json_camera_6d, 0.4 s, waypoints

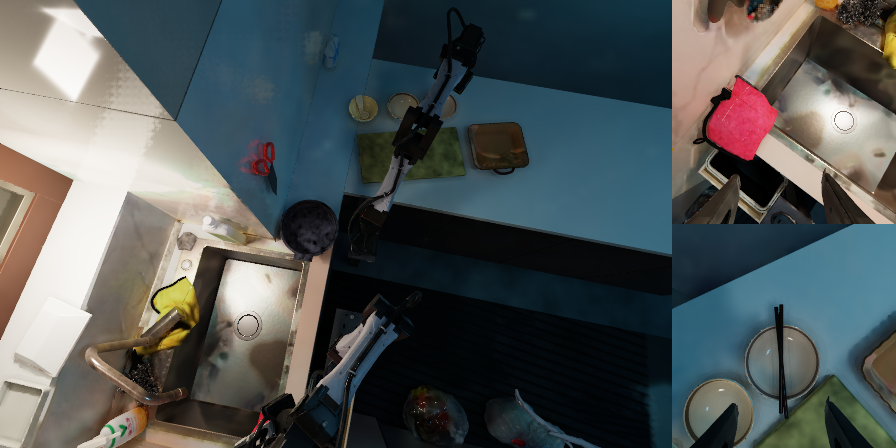R 387 -476 1068, 29 -15 94, 79 59 -15, 59. L -147 460 733, -53 44 73, -41 -88 23, 57. Camera 1088, 0 -27 -96
{"right": {"position": [0.387, -0.476, 1.068], "rotation": [0.533, -0.793, -0.294, 0.795, 0.589, -0.147], "gripper": 0.059}, "left": {"position": [-0.147, 0.460, 0.733], "rotation": [-0.744, 0.177, -0.644, -0.412, -0.881, 0.233], "gripper": 0.057}}

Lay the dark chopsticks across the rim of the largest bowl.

{"right": {"position": [0.385, -0.474, 1.067], "rotation": [0.534, -0.794, -0.291, 0.794, 0.589, -0.149], "gripper": 0.060}, "left": {"position": [-0.147, 0.460, 0.734], "rotation": [-0.743, 0.176, -0.646, -0.409, -0.883, 0.229], "gripper": 0.058}}
